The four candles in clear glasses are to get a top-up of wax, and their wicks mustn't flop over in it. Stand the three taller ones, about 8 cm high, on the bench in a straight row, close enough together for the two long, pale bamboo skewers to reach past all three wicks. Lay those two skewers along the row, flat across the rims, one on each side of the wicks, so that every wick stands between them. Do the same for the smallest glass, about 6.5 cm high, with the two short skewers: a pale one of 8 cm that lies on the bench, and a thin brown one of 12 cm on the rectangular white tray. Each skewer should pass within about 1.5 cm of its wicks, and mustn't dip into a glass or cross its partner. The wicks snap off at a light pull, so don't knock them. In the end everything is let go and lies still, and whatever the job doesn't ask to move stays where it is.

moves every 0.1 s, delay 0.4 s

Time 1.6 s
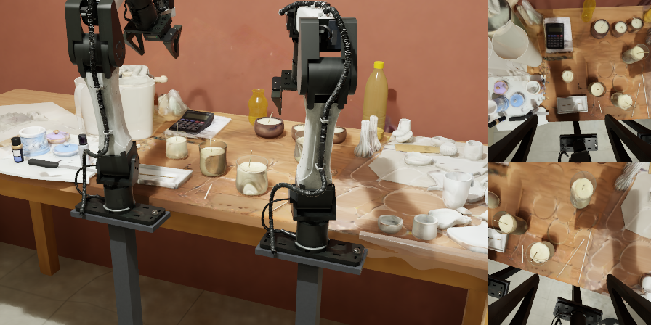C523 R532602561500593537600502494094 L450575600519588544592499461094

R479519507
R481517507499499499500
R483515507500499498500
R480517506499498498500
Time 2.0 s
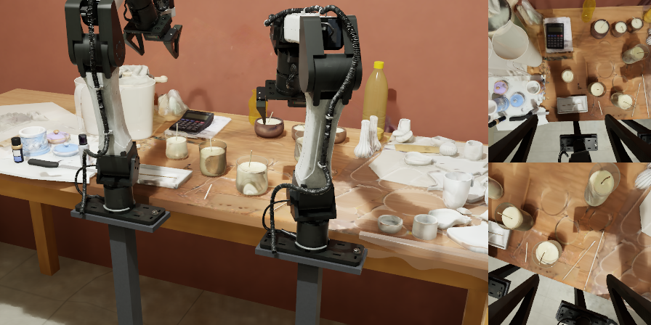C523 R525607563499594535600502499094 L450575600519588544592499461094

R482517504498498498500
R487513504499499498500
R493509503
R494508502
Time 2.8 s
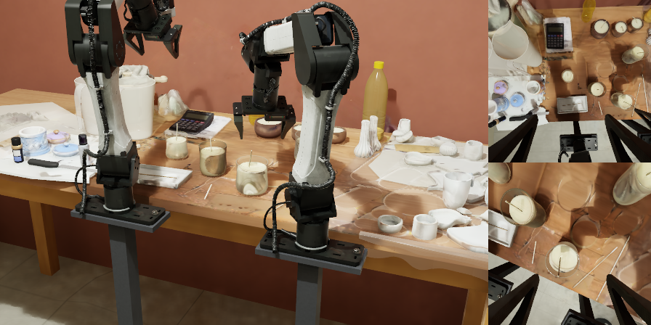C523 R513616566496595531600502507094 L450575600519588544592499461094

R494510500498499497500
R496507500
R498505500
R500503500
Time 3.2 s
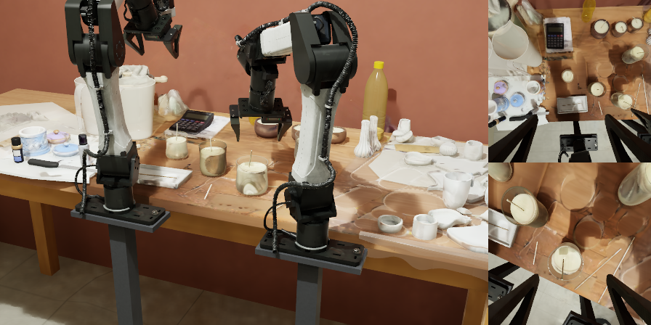C523 R510618566496595530600502509094 L450575600519588544592499461094

R501503499
R502503499
R502503499
R501503499
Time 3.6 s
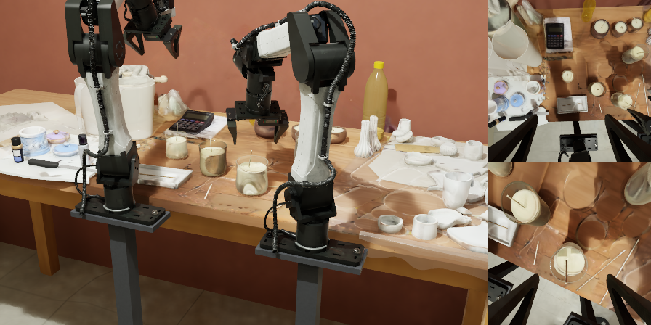C523 R509619566495596529599502510094 L450575600519588544592499461094

R501503499
R501502499
hold
hold
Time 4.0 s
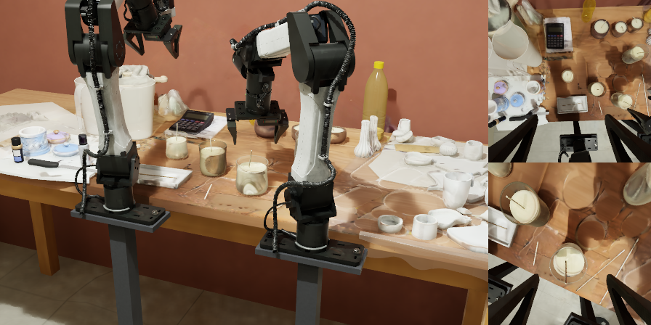C523 R509619566497596529600501510094 L450575600519588544592499461094

hold
R497508500501500501500
R493517501
R493524502
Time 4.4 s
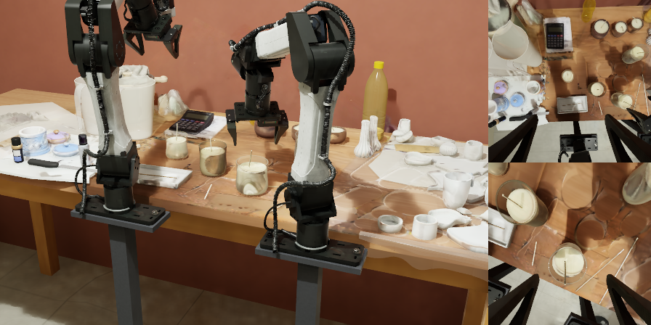C523 R509620566498596529600499509094 L450575600519588544592499461094

R494523505
R496516507503501501500
R496512507504501501500
R496510507504500501500
R497511505
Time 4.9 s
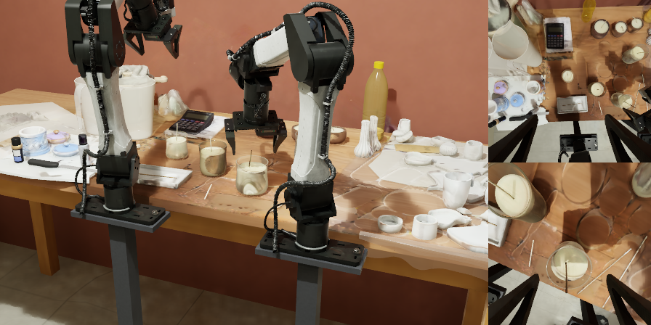C523 R508627565498596527600499510094 L450575600519588544592499461094

R498510505
R498506505
R498505504
R499505503
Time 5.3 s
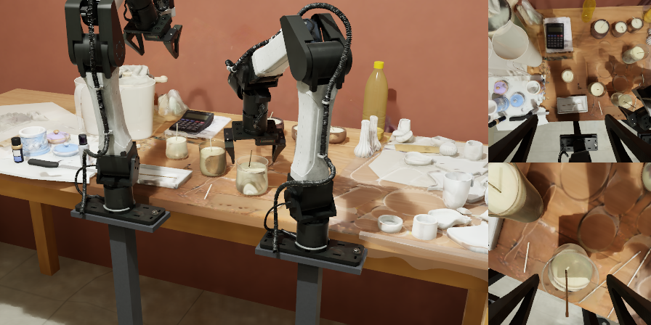C523 R508632565499596528600499509094 L450575600519588544592499461094

R499507501500500501500
R499506501
R499504502
R499501502
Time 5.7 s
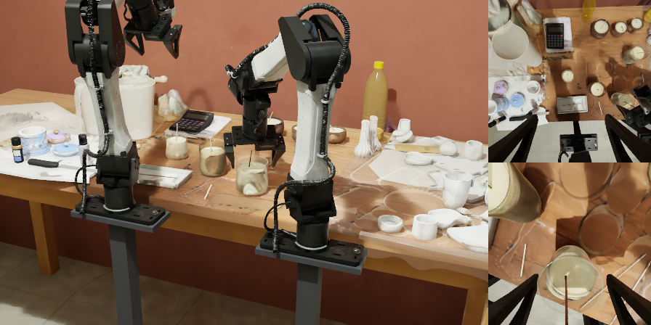C523 R508634565498596529600499509094 L450575600519588544592499461094

R499500502
R499500502
hold
hold
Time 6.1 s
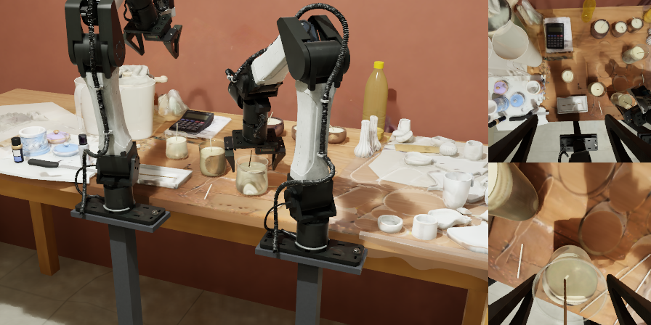C523 R508636565498596529600499509094 L450575600519588544592499461094

hold
hold
hold
R499500500500500500468
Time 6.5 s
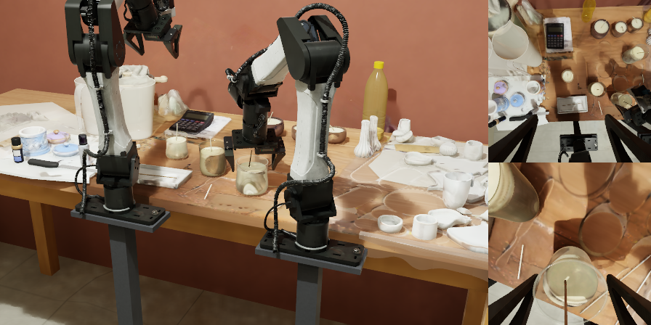C523 R508636565498596529600499509094 L450575600519588544592499461094

R499500499500499500468
R500500500500500500483
R501500500500500500486
R500500500500500500486
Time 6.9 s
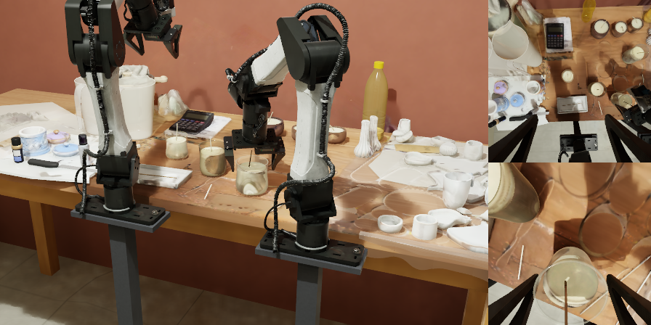C523 R508636566498596529600499509080 L450575600519588544592499461094

R500500499500500500486
R501488499
R503476499499501500490
R511475509499509500490
R516473521501516501490
R522477534504523501490
R526483537504526501490
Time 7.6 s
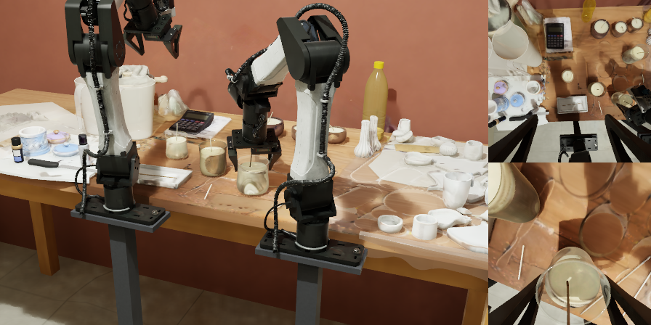C523 R508636565498596529600499509078 L450575600519588544592499461094

R528487536504527499490
R530487535504528498490
R531485536504528498490
R532484536505529498490
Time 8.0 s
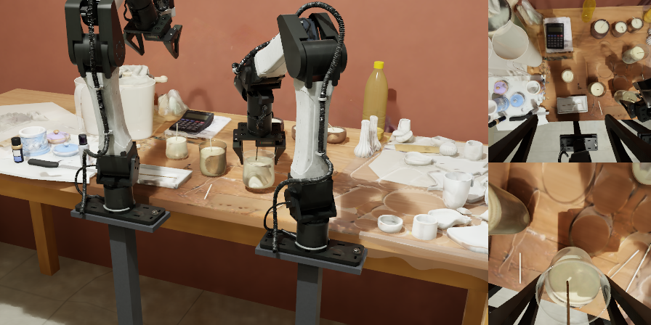C523 R512633570501597526600500495078 L450575600519588544592499461094

R533484536505529497490
R531485532504527497490
R525485524503521496490
R522485520503518496490
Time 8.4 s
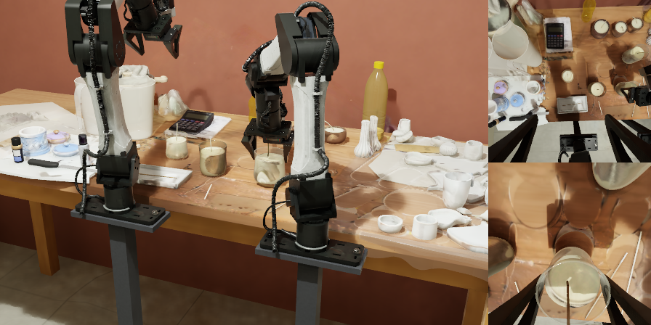C523 R521635580508597523594500466078 L450575600519588544592499461094

R520484517503516496490
R520485517503515496490
R520485516503514496490
R518484513503512496490
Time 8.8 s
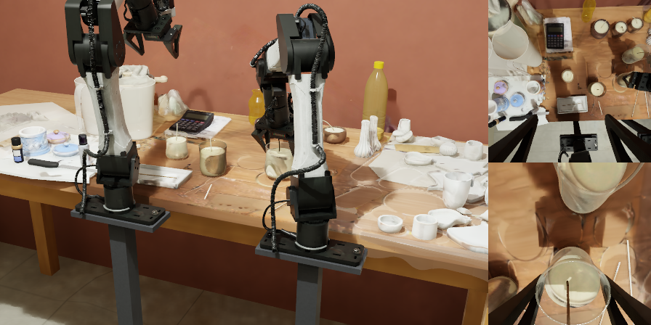C523 R527635588514597521585500447078 L450575600519588544592499461094

R516484512503510496490
R515484512503509496490
R515484512504509496490
R515484513504509496490
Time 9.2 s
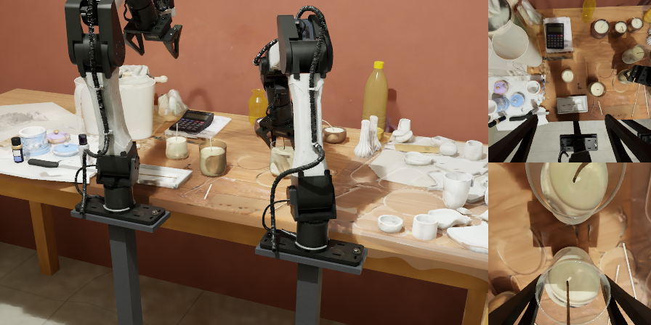C523 R530635592516597520579500438078 L450575600519588544592499461094

R514484510503507496490
R512484509503505495490
R511484507503504495490
R510484506503503495490
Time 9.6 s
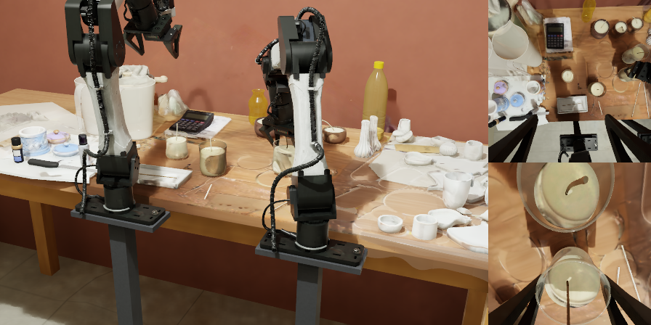C523 R532635594517597519574500433078 L450575600519588544592499461094

R509484506503503496490
R509484506503503496490
R508486505503503496490
R507491503502502497490
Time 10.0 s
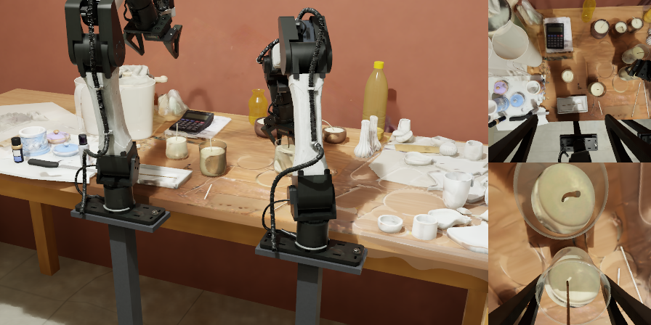C523 R533635595518597518572500431078 L450575600519588544592499461094

R504495500
R502496499
R500497500
R499497501
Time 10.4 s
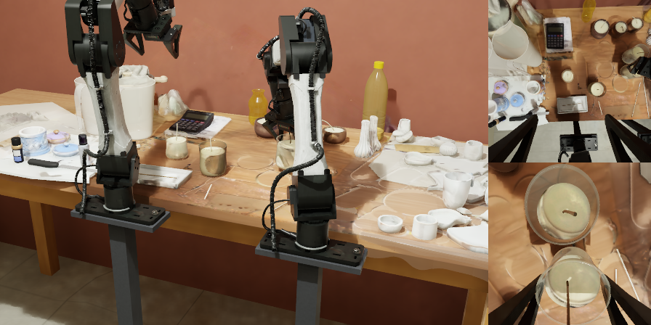C523 R534632596521596520570499429078 L450575600519588544592499461094

R499497502
R499497502
R499497502
R499497502
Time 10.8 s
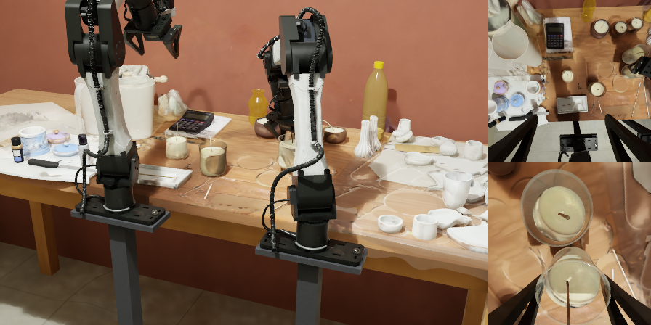C523 R535632596522596519570498429078 L450575600519588544592499461094

R499497502
R499497501
R499498501
R499498500
R499498500
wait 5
R501502502
R503505504
R504508504
R505509505
R504512504
R502515504
R501518503
R501520501
R501520499
R502520497497499500490
R501518497497499500490
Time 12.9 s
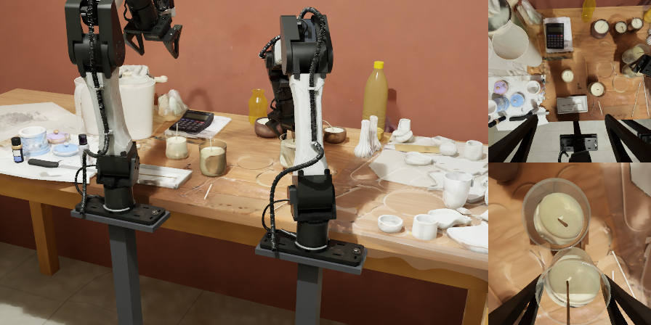C523 R536632597522595521569500428078 L450575600519588544592499461094

R501518497497499500490
R502518497497499500490
R502518497497499500490
R501516497497499500490
